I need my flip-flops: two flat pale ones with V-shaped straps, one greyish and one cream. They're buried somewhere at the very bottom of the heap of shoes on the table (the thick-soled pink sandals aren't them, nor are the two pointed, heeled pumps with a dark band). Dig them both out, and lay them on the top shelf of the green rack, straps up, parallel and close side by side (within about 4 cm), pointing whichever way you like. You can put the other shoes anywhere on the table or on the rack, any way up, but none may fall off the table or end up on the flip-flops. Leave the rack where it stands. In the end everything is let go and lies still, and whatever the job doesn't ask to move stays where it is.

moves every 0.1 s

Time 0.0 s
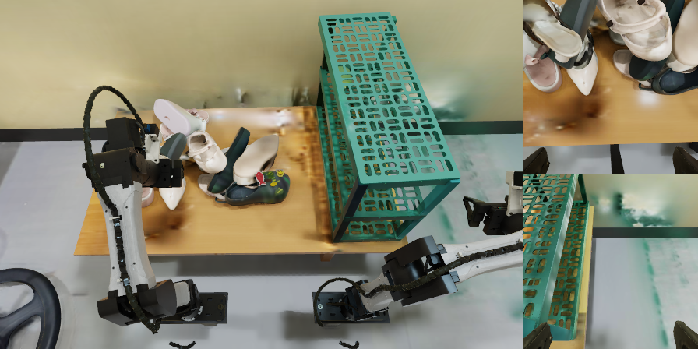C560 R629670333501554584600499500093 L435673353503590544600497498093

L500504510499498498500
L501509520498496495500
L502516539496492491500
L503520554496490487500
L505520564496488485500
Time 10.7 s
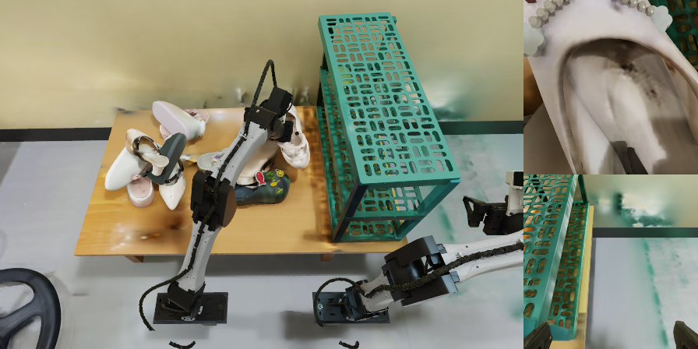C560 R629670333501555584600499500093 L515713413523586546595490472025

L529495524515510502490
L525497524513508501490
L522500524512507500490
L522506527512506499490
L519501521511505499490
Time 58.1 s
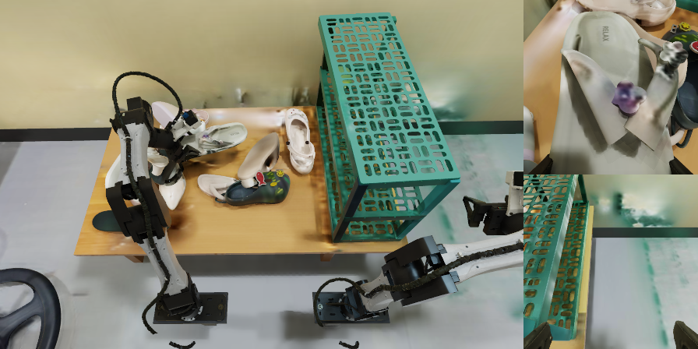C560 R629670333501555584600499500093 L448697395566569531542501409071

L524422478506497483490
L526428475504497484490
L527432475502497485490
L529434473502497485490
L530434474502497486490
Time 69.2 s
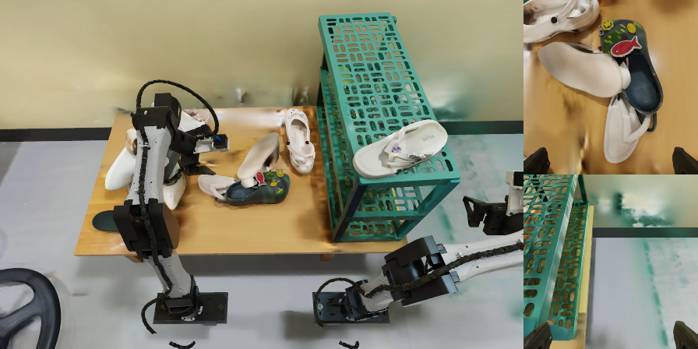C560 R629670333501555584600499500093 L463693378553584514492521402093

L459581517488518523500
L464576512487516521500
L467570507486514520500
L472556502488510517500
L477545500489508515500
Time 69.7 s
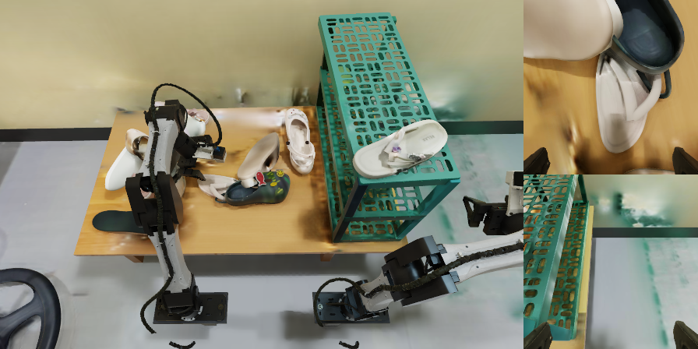C560 R629670333501555584600499500093 L454715384538592498474509404093

L482532497491506511500
L485524496492504509500
L488521493492503507500
L490520492492502507500
L490520492492501506500
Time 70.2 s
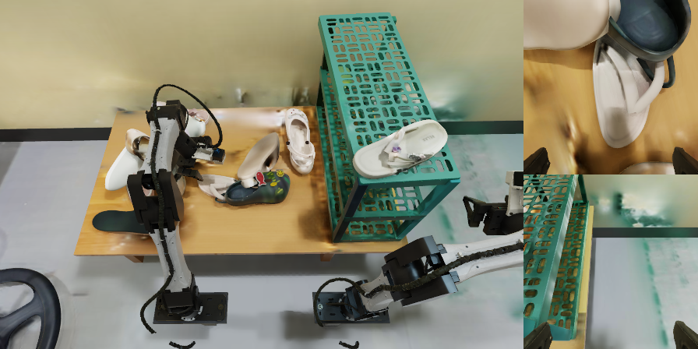C560 R629670333501555584600499500093 L453717385535594497471508405093

L490520492491501506500
L491520492491501506500
L491520492492501506500
L491520492491501506500
L491520491491501506500
L491520491491501506500
L491520491491501506500
L491520491491501506500
L500500500500500500500
L500500500500500500500
L501497501
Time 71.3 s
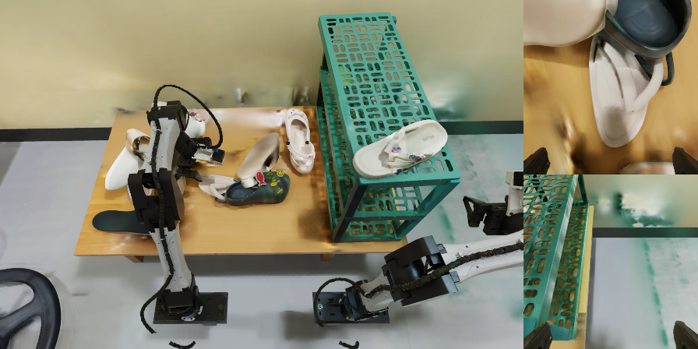C560 R629670333501555584600499500093 L452718385533594496471506405093

L501497500
L500512499499500501500
L499527497497500502500
L499534495496501503500
L498541496496501504500
L498543500497501504500
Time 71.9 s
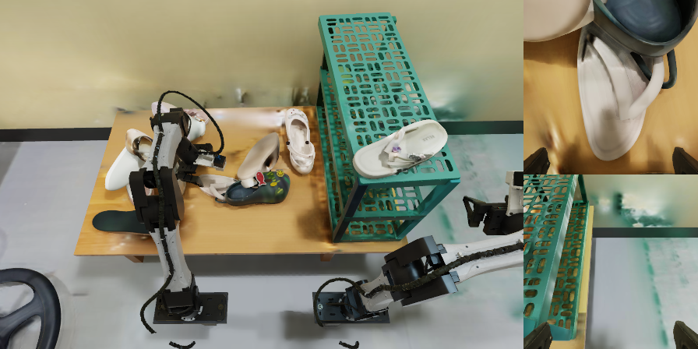C560 R629670333501555584600499500093 L452726383532594493471503404093

L498538501498500503500
L498536501498500503500
L498531501
L499530501
L499527500
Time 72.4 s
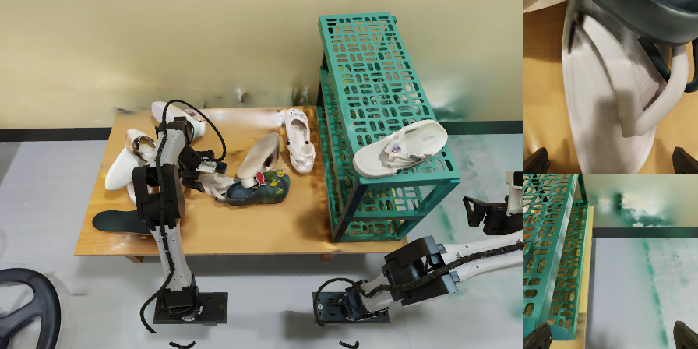C560 R629670333501555584600499500093 L451736384531595492471502404093

L501525499
L502521498
L503520497
L504519496
L505519496
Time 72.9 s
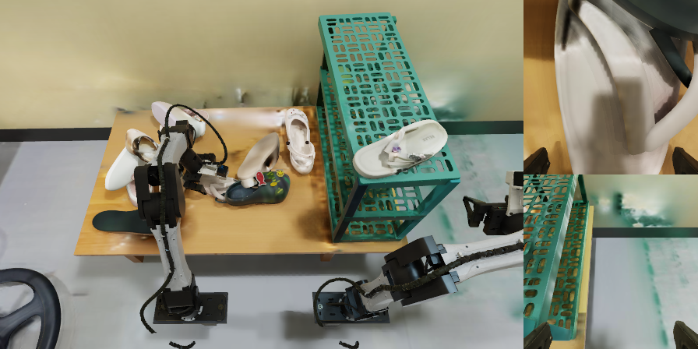C560 R629670333501555584600499500093 L452740384531595493470503405093

L505520495
L504518495497500501500
L503515495497500501500
L502512495497500501500
L502511495497500501500
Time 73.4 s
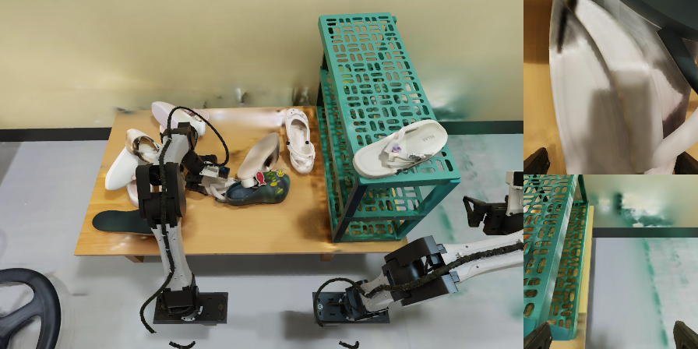C560 R629670333501555584600499500093 L452742385531595494470503405093

L502511494497500501500
L502511494497500501500
L502511494497500501500
L502510494497500501500
L502509494497500501500
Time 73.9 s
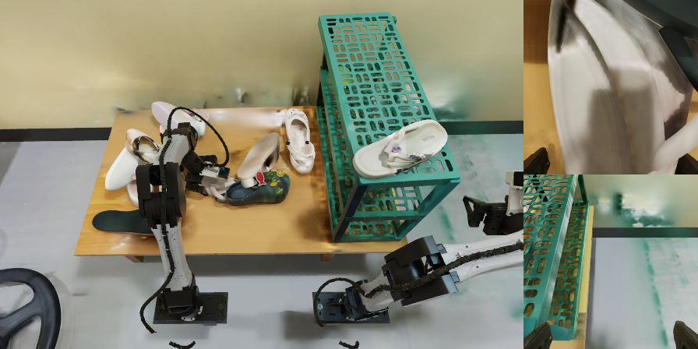C560 R629670333501555584600499500093 L452743384531595494470503405093

L502509494497500501500
L502509494497500501500
L502509494497500501500
L502509494497500501500
L502509494497500501500
L502508495497500501500
L501506497
L500504499
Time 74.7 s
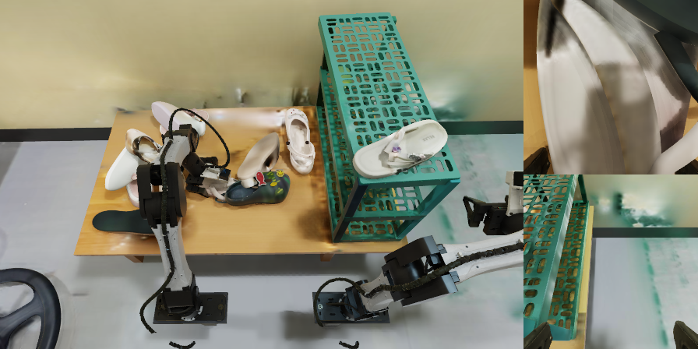C560 R629670333501555584600499500093 L453744383531595492470502404093

L500504499
L500504499
L500504499
L500504499
L500504499
L500504499
L500503499
L500503499
L500503499
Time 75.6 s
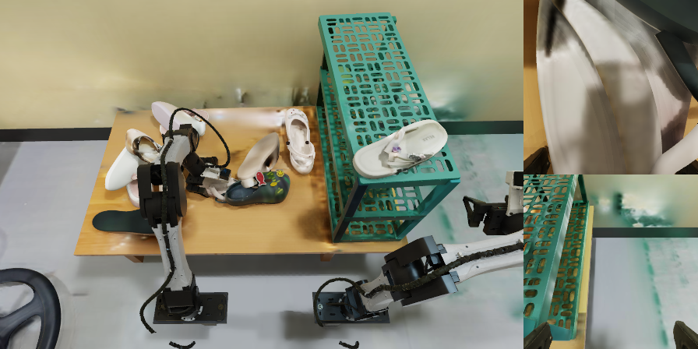C560 R629670333501555584600499500093 L453744383531595492471501404093

L500503499
L500503499499500501495
L500503499499500501495
L500503499500500500494
L501503500500500500494
L501503500500500500494
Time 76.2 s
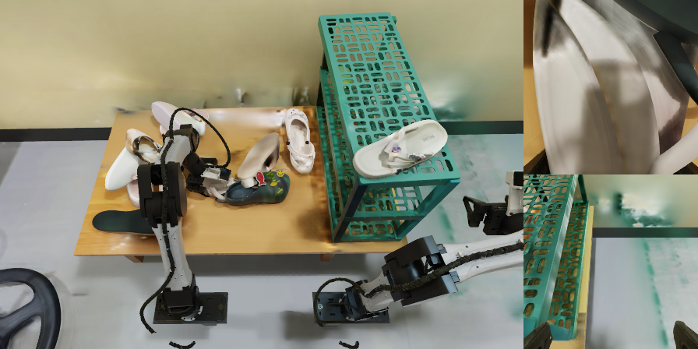C560 R629670333501555584600499500093 L453744383530595491471500404084

L501503500500500500494
L500503500500501500494
L500503500500501500494
L500503500500500500494
L500503500500500500494
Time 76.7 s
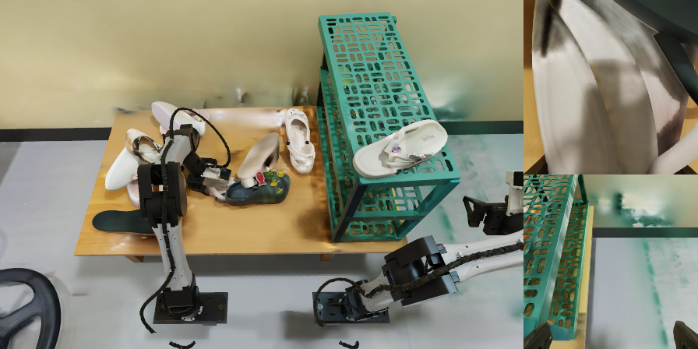C560 R629670333501555584600499500093 L453744383530595491471500404075

L500503500500500500494
L500503500500500500494
L500503500500500500494
L500503500500500500494
L500503500500500500495
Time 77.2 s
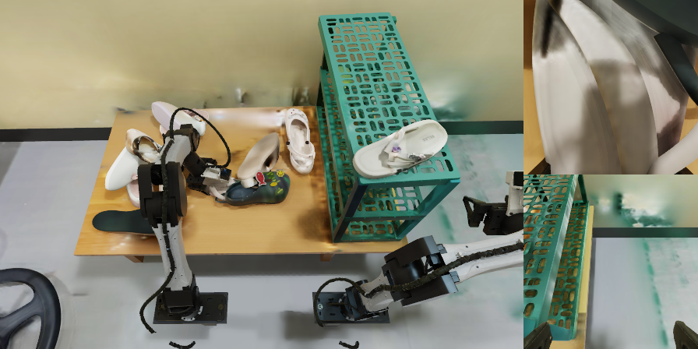C560 R629670333501555584600499500093 L453744383530595491471500404071

L500503500500500500507
L500503500
L500503500
L500502500
L500503500
L500502500
L500503500
L500502500
L500503500
L500503500
L500503499
L500502500
L500503499
L500503499
L503488498500500499500
L505473496499499497500
L507458494499498495500
L508444492498497493500
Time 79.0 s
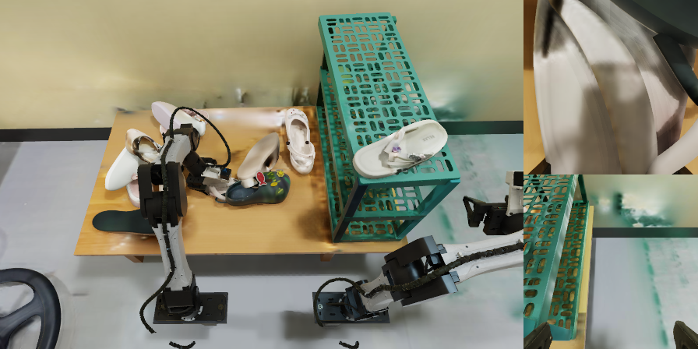C560 R629670333501555584600499500093 L453743383530595489471498404071

L508432489499495489500
L508423487500494487500
L504420481500490484500
L504428485502491486500
L498428483503489486500
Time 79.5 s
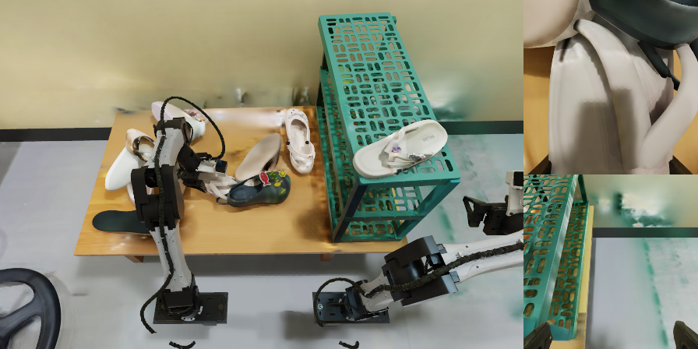C560 R629670333501555584600499500093 L452730379536592486477495403071

L492440482504487488500
L487448480505485489500
L485456479505485491500
L493463485505489492500
L496467491506491493500
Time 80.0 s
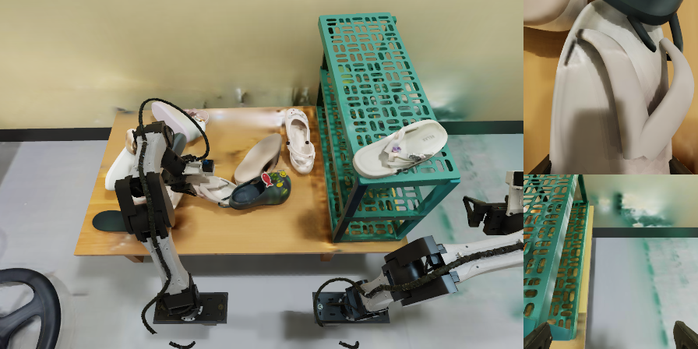C560 R629670333501555584600499500093 L445725373542590490490494401071

L498469494506492493500
L496469493507492493500
L495467494508492494500
L497467495508493494500
L498467496508493494500
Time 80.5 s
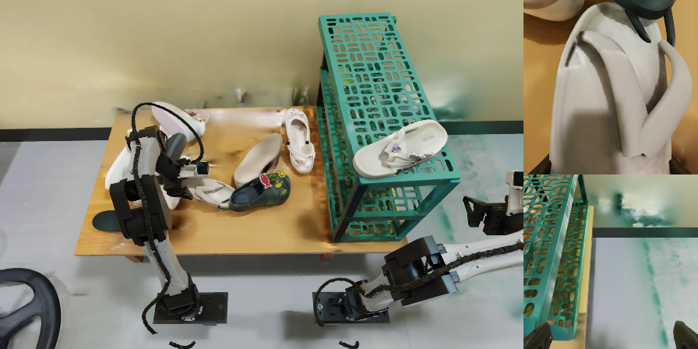C560 R629670333501555584600499500093 L442725370543590493496494400071

L498468496508493494500
L498469496508493494500
L500468498508495495500
L502467500508496495500
L504467502508496495500
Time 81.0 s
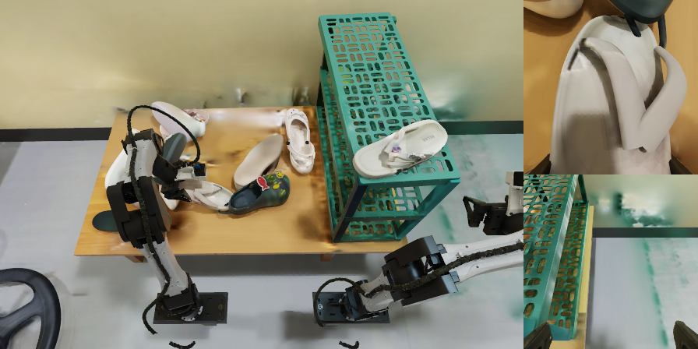C560 R629670333501555584600499500093 L440726369543590493499493400071

L504467502508496495500
L504467502508496495500
L504467502509497495500
L504467502509497495500
L504469501508497496500
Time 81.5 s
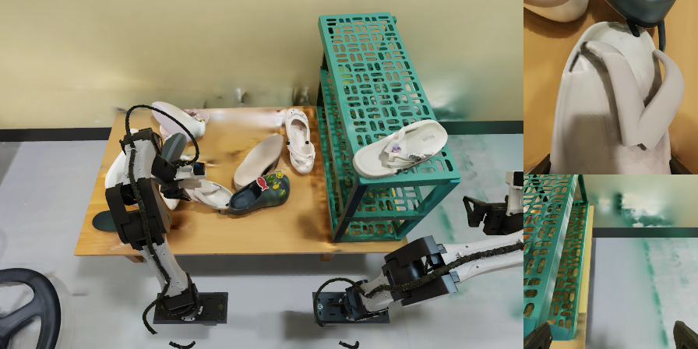C560 R629670333501555584600499500093 L440723369544590496500495400071

L504473501506498496500
L504477500505498496500
L503478500505498497500
L503478500505498497500
L503478500505498497500
L503478500505499497500
L503478500505499497500
L503478500505499497500
L503478500505499497500
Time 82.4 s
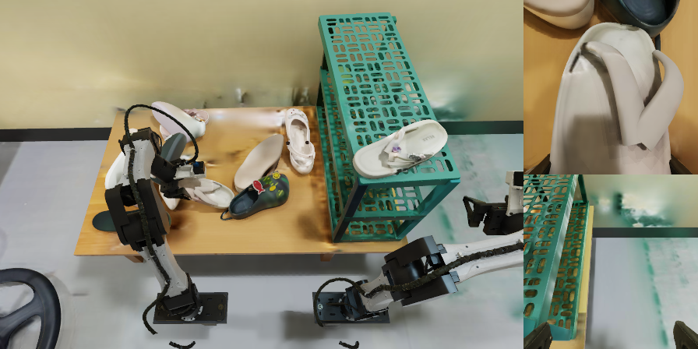C560 R629670333501555584600499500093 L441722369545589497501496400071

L503478500505499497500
L502480500505499498500
L501485500504499498500
L501492500
hold
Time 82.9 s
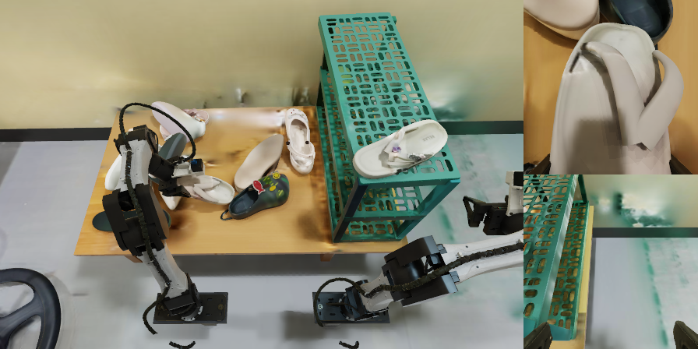C560 R629670333501555584600499500093 L441717369547588501503500400071

hold
hold
L500482501502494495490
L501465502505488490490
L503448502507484486460
L508439501509482484460
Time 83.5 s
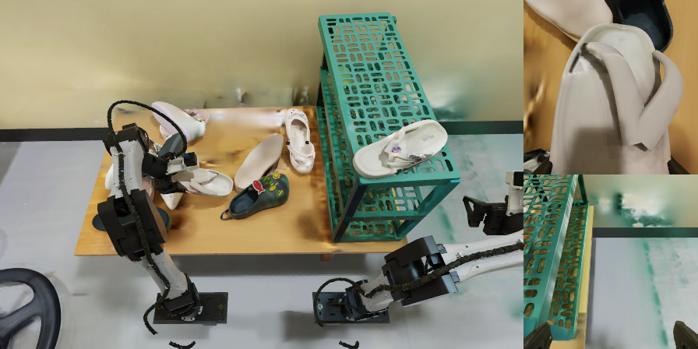C560 R629670333501555584600499500093 L440708369553584512514505401068

L516433500508481481460
L522433499506481479460
L526431500505482478490
L529429500504482478490
L531428500504483478490
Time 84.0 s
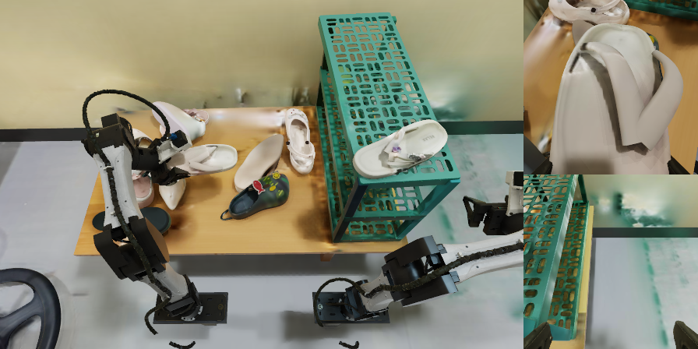C560 R629670333501555584600499500093 L447681368565569533538509408068

L533428500504484478490
L535432502504486479490
L537435503504488480490
L537438506505489483490
L535439509506490484490
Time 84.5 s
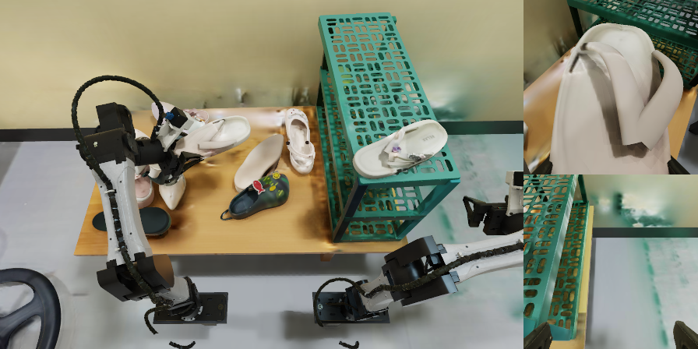C560 R629670333501555584600499500093 L460657364571553546554501416068

L538439511507492486490
L540437512509492487490
L545437513510494489490
L546437514510493491490
L548439517511492493490
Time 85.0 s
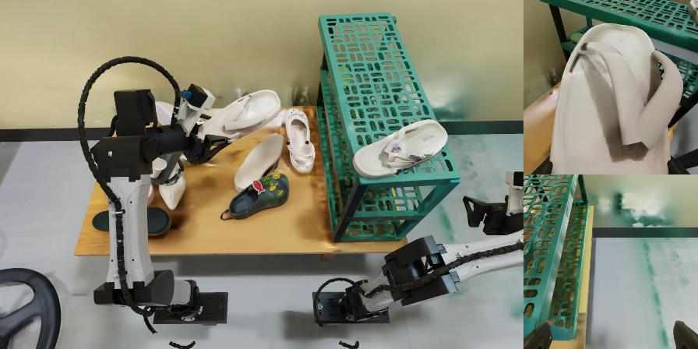C560 R629670333501555584600499500093 L480635360577541548555495417068

L549443520511492493490
L546458527510491494490
L541471533508491495490
L539477534508490496490
L527478532510490496490
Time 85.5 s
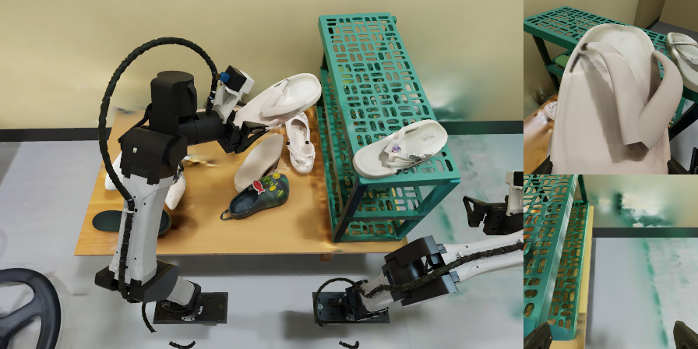C560 R629670333501555584600499500093 L500626360579538547553493416068

L529477530512492496490
L533476528513493495490
L542476529514494495490
L536478528513495495490
L535478529513494494490
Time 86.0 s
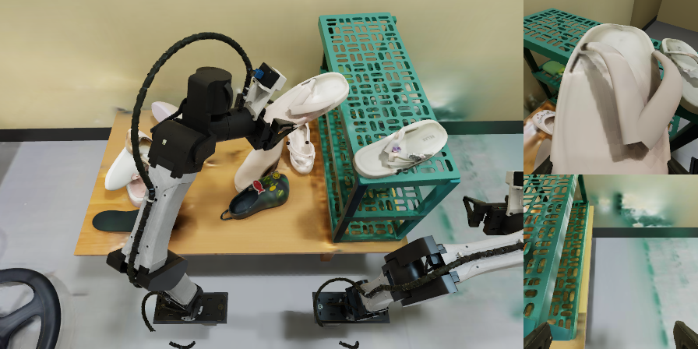C560 R629670333501555584600499500093 L513627361580539546552493415068

L538476528514494493490
L545474527515494491490
L538474524515495491490
L538475526515495490490
L540474527515495489490
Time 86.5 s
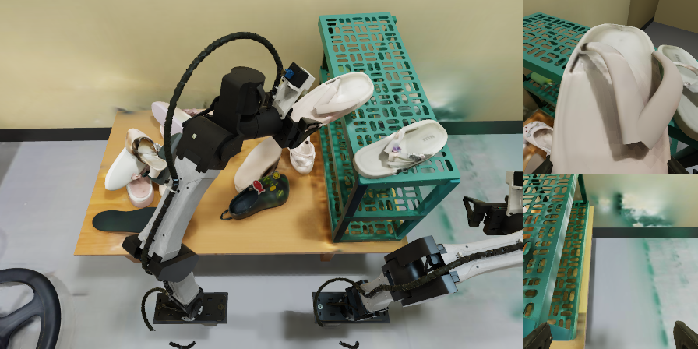C560 R629670333501555584600499500093 L526628363581537545551494414068

L547473527516495488490
L553475525516497487490
L553475524516497486490
L550473525516496484490
L549473524516496484490
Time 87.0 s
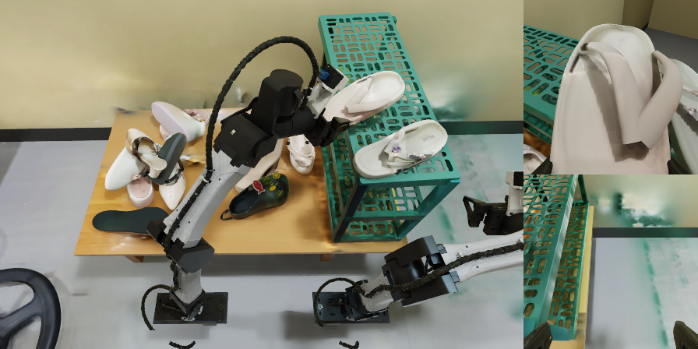C560 R629670333501555584600499500093 L544632366584533543547495412068

L549474523516496484490
L546474522515496484490
L537485521512495489490
L527492520509495494490
L520495519508494496490
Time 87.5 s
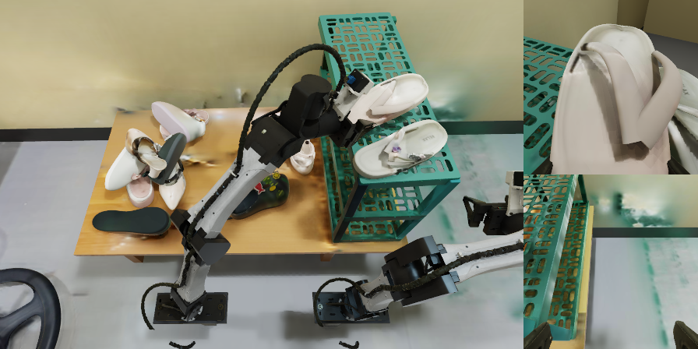C560 R629670333501555584600499500093 L557637369586531541544496410068

L515493518508494497490
L512497515506494498490
L511497513506495499490
L510498512506495499490
L511497512507495499490
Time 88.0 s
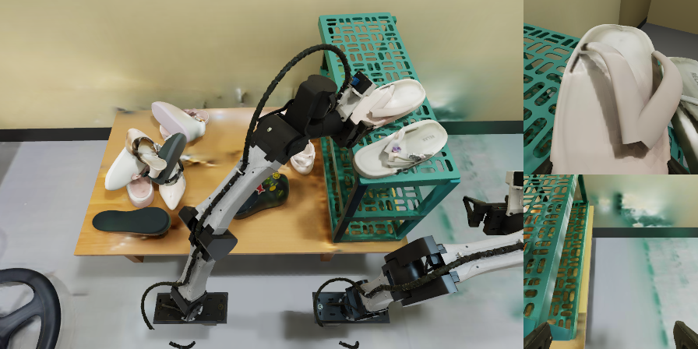C560 R629670333501555584600499500093 L558641370583537541546495411068

L511496513507496499490
L512495514508496498490
L511496514508496498490
L511498513507496499490
L511495513508495498490
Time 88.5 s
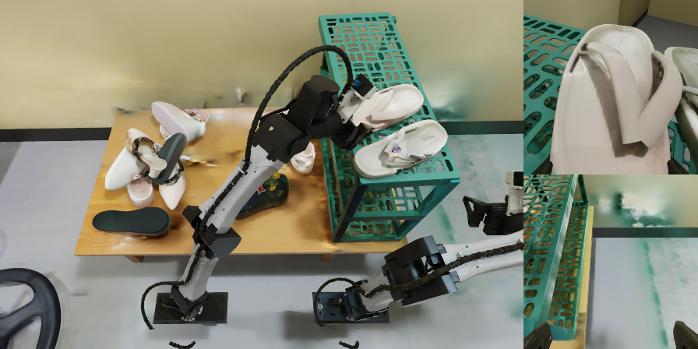C560 R629670333501555584600499500093 L558643370582540540546495411068

L511495514508495497490
L511495514508495497490
L511495513507496497490
L510495513507495497490
L510495513507495497490
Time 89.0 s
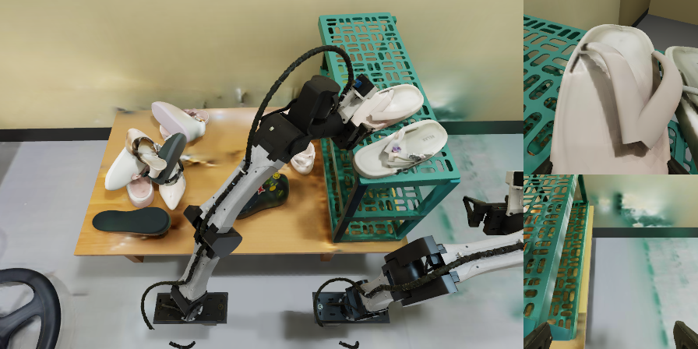C560 R629670333501555584600499500093 L558643370582540540546496411068

L511495513507495497490
L511495513507496497490
L511495513507496497490
L511495513507495496490
L511495513507495496490
L511495514507495496490
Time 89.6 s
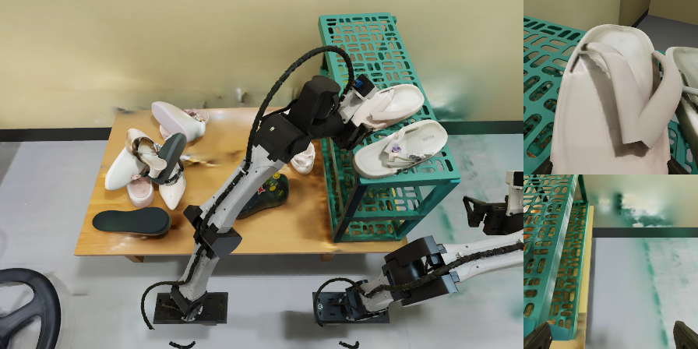C560 R629670333501555584600499500093 L559643370582540541545497411068

L510495513506495497490
L509495512506495497490
L509495512506495497490
L510495513507495497490
L510495513507495497490
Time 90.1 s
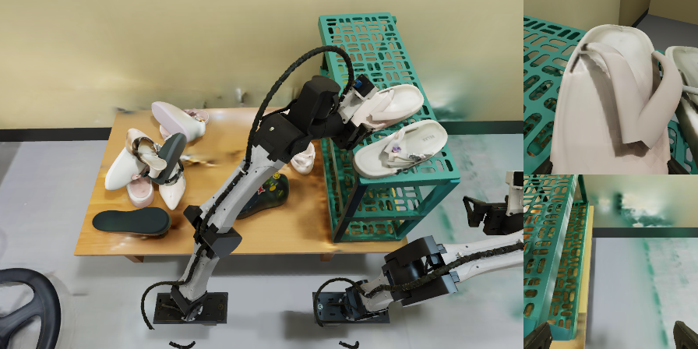C560 R629670333501555584600499500093 L558643370582540540545497411068

L510495513507495496527
L510495513506495496527
L510495512506495497523
L508495512506495497500
L508495512506495497500
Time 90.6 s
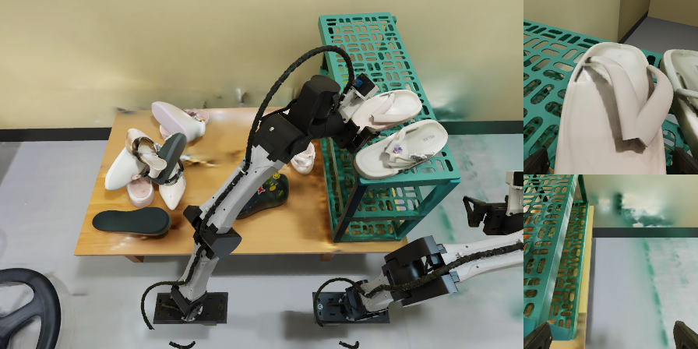C560 R629670333501555584600499500093 L559643370583539541545497411093

L509498512505495498500
L505495510505495498500
L500493507505495498500
L490490502505495498500
L481484497505495497500
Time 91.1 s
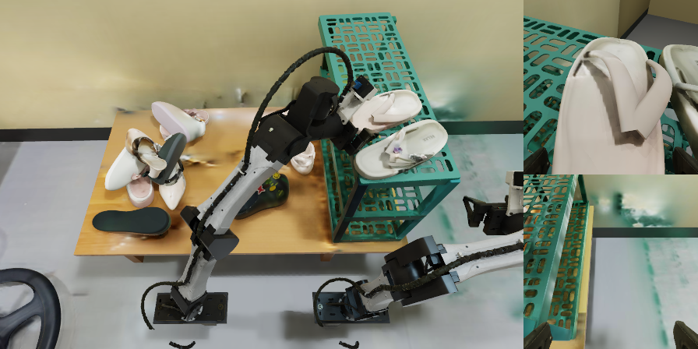C560 R629670333501555584600499500093 L557643369582541540545497411093

L469477492506494496500
L464473492507493495500
L456474497507491495500
L452474501508490495500
L457478503508490495500
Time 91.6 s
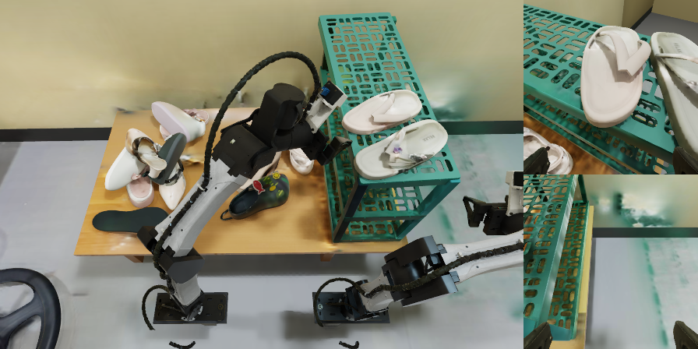C560 R629670333501555584600499500093 L538637360580541544549497413093

L463482505507491496500
L476487507507492496500
L483491510506493497500
L493496513506495498500
L499495516506495498500
